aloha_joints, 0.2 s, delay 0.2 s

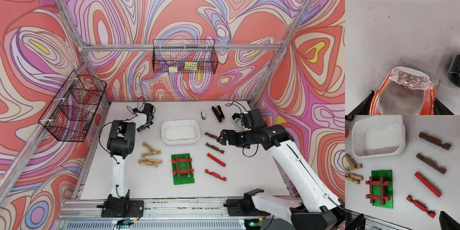R joints 17 66 73 -68 -13 22, 242 -197 250, 39 35 -85, 4 -93 -36, 87. L joints -11 128 91 -32 -22 -46, 500 272 21, 40 31 -86, 62 -78 1, 62. Camera -121 64 885, 64 0 -77, -1 -100 0
[-0.190, 2.231, 1.583, -0.553, -0.387, -0.800, 0.71, 0.294, 1.148, 1.269, -1.184, -0.222, 0.386, 1.00]

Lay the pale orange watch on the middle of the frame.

[-0.193, 2.207, 1.610, -0.625, -0.391, -0.801, 0.57, 0.294, 1.148, 1.269, -1.184, -0.222, 0.386, 1.00]
